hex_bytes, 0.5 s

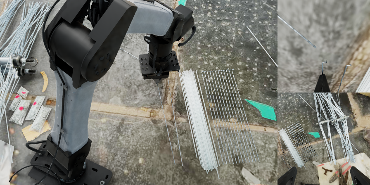R 376 383 212, 18 88 44, 91 2 -41, 95. L 57 680 426, 0 100 -1, 99 0 15, 1. Camera 694, 0 87 49, 100 0 0

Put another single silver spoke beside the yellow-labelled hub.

80080080080080080000088E7B25BD7E7803808FFF
